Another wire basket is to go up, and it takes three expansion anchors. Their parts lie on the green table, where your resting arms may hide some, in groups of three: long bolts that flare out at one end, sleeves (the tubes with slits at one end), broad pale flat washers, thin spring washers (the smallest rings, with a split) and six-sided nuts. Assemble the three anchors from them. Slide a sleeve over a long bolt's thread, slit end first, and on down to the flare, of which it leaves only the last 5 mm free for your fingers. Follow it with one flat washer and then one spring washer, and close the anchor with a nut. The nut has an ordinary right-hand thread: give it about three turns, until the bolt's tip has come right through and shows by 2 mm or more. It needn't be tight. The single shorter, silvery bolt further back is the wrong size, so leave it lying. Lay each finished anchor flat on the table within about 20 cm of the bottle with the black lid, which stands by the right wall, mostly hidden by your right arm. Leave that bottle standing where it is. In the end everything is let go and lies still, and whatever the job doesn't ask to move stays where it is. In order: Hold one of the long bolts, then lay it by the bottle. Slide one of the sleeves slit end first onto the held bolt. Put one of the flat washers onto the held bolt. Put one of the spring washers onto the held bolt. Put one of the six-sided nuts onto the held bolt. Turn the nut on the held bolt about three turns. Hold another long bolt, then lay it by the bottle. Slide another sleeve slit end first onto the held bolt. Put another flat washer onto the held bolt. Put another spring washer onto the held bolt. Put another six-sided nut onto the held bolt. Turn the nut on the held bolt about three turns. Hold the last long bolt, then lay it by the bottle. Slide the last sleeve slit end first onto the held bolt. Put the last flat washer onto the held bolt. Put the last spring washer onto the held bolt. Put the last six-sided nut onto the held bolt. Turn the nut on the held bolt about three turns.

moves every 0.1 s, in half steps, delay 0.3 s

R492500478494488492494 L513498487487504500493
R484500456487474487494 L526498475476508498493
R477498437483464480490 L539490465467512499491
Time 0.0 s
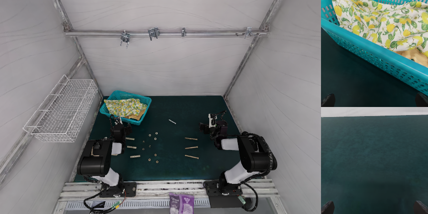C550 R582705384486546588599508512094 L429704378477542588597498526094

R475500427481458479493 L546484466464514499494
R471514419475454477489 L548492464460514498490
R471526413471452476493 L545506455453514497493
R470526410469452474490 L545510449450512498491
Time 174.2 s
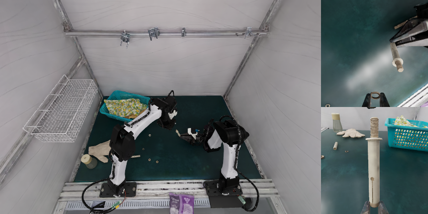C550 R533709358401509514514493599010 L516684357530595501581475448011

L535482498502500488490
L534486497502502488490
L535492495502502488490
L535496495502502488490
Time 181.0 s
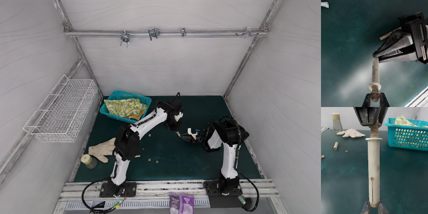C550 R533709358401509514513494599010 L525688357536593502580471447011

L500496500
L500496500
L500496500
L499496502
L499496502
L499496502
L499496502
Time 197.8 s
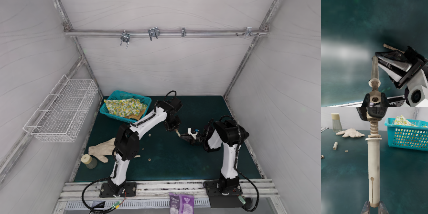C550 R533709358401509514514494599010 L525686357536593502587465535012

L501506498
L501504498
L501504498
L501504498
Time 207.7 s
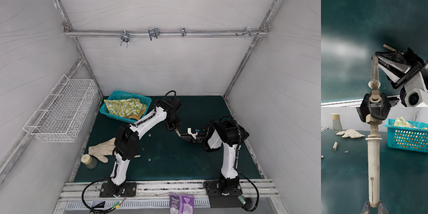C550 R533708358401509514514492599010 L525686357537593501590464522014

R501504498 L497508503570668506490
R500504497 L497508503570668506490
R500504497 L499508504570668506490
R500504497 L499508504570670506490
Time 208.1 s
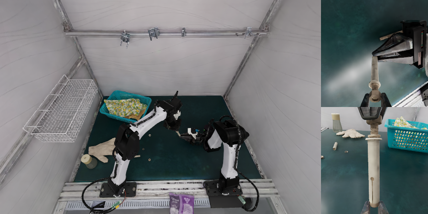C550 R532708358401509514513492599010 L525686357537593501571472436014

R501504498 L499508504570670506490
R501504498 L499508504570670506490
R501504498 L502508504570670506490
R501504498 L502508504570670506490
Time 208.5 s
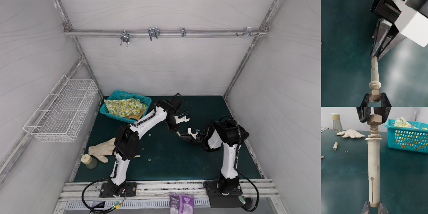C550 R532708358401509514513492599010 L525687357536593501504499400014

R501504498 L502508504570670506490
R501504498 L501508506570670506490
R501504498 L502506507551626504490
L501506506533580504490
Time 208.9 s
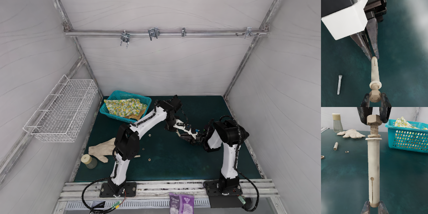C550 R532708358401508514513492599010 L525687357536593501441523422014

L502506504519544502490
L502506504512526502490
L501506506509516502514
L501506506506510502510
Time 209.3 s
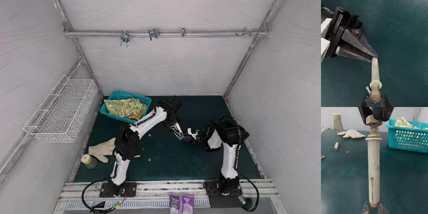C550 R532708358401509513513492599010 L525687357535593501413533465014

L501506506504506501508
R499492507506500502491 L502506504
R498488509510500503491 L502506504
R498488509510498503491 L502506504
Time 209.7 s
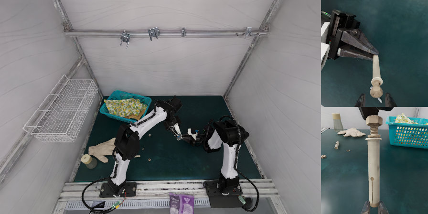C550 R533710357402510514514497599010 L525687357535594501411534471023

R499488507509498502491 L502506501
R498490506507498501491 L500506500
R499492502 L500506500
R500494500 L500506500
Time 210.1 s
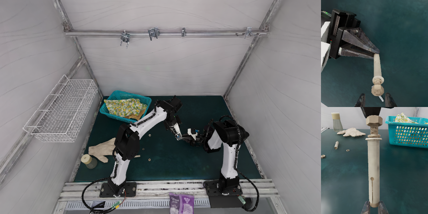C550 R533710358401510514514495599010 L525687358536593502411535472023

R500494500 L500506500
R500494500 L500506500
R498494499 L498506499
R500496497 L498506499
R500496497 L500506500
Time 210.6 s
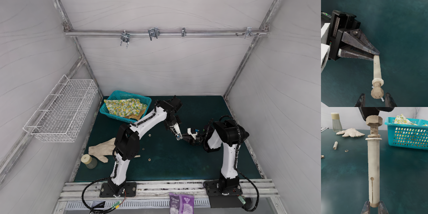C550 R532709358401509514514494599010 L525687358536593502411535472023

R501496498 L498504499
L500504500
hold
hold
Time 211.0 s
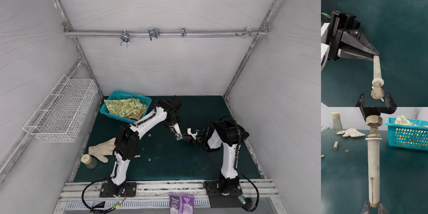C550 R532709358401509514513493599010 L525687358535594502410534472023

hold
hold
hold
hold
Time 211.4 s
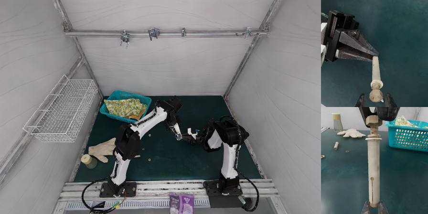C550 R533709358401509513513493599010 L525687358535594502410534471023

L498500499482456500500
L498500499464412499500
L498500499450376498500
L498498499443358497500
L498496496441350496500
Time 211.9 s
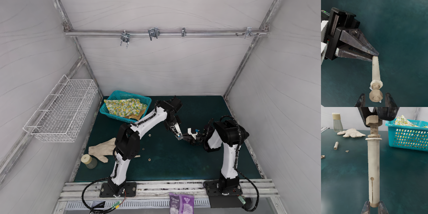C550 R533709358401509514513494599010 L525688358535594501416532456023

L498496496439344496500
L498496496439342496500
L498496496437342495500
L498496496437342495500
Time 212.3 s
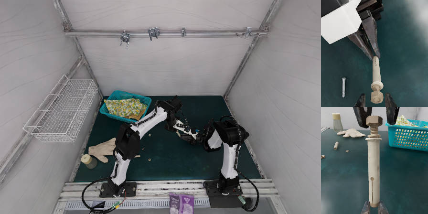C550 R533709358401509514513494599010 L525688358535594501467514407023

L499496494437342495500
L499496494437340495500
L499496494437340495500
L499496494437342495500
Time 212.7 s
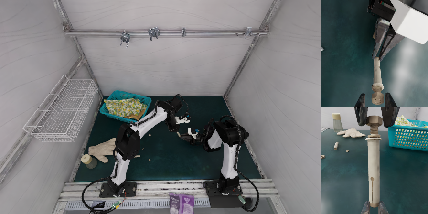C550 R533709358401509514513494599010 L525688357536593501541485410023

L499494494437342495500
L501494496437342495500
L501494496437342495500
L501494496437342495500
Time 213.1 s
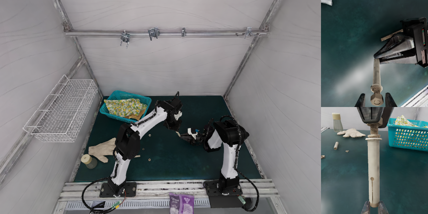C550 R533709358401509514513494599010 L525688358536593502590466472023

L501494496437342495500
L503494497437342495500
L501494498437340495500
L501492498454384496477
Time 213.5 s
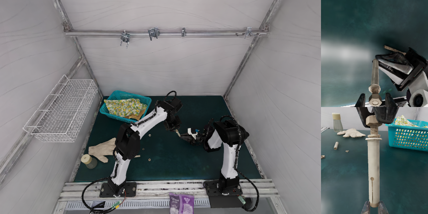C550 R533709358401509514513494599010 L526688358536593502580468552023

L501492498473430498477
L504492498488464498488
L503492500494482498488
L503492500498492499488
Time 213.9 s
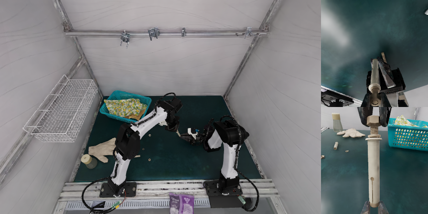C550 R533709358401509514513494599010 L525688358535594502532486594013

L502492501518540500490
L501492498536588501490
L500494500553626502490
L500494500560646503490
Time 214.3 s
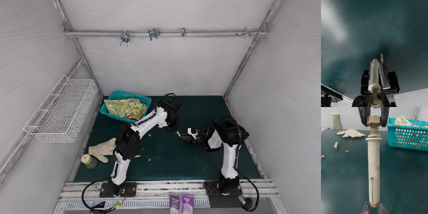C550 R533709358401509514513494599010 L525688358535594502527488595013

L500494497564658504490
L498494499566664502490
L497496497567666504490
L497496497567668504490
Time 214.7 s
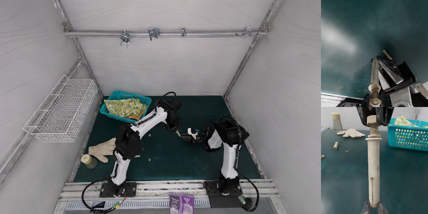C550 R533709358401509514513493599010 L525688358536593502575470559013

L495496496569668505490
L495498496569668505490
L494498498569668505490
L494498498570670506490
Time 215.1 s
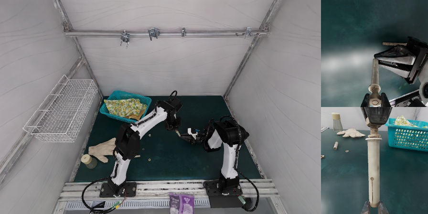C550 R533709358401509514513493599010 L526688357537593501591464481013

L493500499570670506490
L493500499570670506490
L492500501572670507490
L492500501572672507490
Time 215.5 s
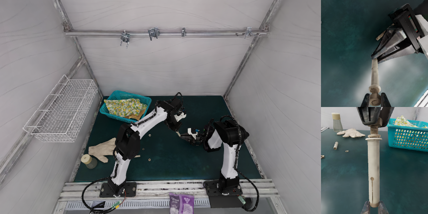C550 R533708358401509514513493599010 L526688357537593500550480416013

L493500502572672507490
L493500502573672506490
L493498505573672506490
L493498505573672506490
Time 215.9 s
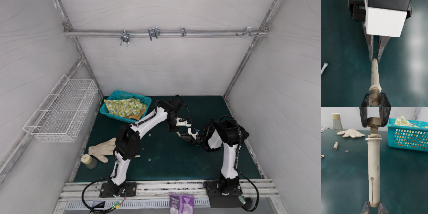C550 R533708358401509514513493599010 L526688357537593500477509403013

L495498506556628505490
L495498506539584503490
L495498506523548504490
L496498507516528503490
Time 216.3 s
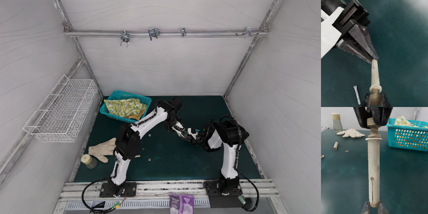C550 R533708358401509514513493599010 L525688357536593500419531450013

L496498507512516502514
L496498507509510502511
L496498507507508501509
L499496504506506499500
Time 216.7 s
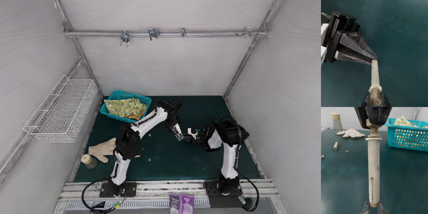C550 R533708358401509514513493599010 L525688357535593500412533467014

L500496503
L500496500
L500496500
hold
